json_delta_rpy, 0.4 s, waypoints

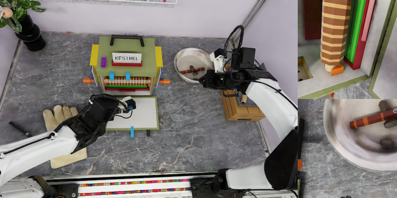R 393 -269 137, 50 35 -79, 6 -93 -37, 0. L 333 116 106, 84 -3 -54, -54 -12 -84, 0. Camera 12 22 734, 44 -10 -89, -5 -99 9

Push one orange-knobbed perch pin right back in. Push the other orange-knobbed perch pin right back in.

{"right": {"position": {"x": 21.6, "y": 59.8, "z": -37.1}, "rotation": {"roll": 16.1, "pitch": 1.5, "yaw": 6.6}}, "left": {"position": {"x": -0.1, "y": 47.1, "z": 16.2}, "rotation": {"roll": -16.9, "pitch": 6.1, "yaw": -5.2}}}
